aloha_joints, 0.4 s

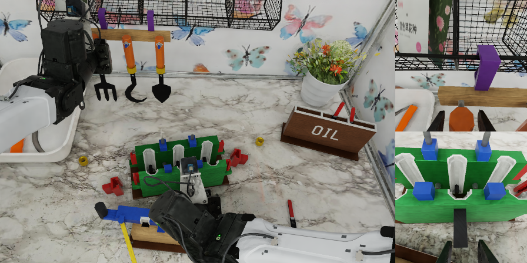R joints 60 95 50 -8 38 36, 279 -32 88, 77 9 -63, 15 -99 4, 31. L joints -15 112 88 8 -14 -6, 577 189 251, 96 -1 -28, -1 -100 2, 38. Camera 1 -4 698, 59 -7 -80, -3 -100 6
[-0.270, 1.960, 1.530, 0.137, -0.239, -0.101, 0.39, 1.042, 1.664, 0.866, -0.136, 0.668, 0.635, 0.32]

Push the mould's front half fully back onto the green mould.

[-0.288, 1.807, 1.327, 0.182, -0.259, -0.098, 0.40, 1.016, 1.687, 0.867, -0.054, 0.627, 0.594, 0.33]
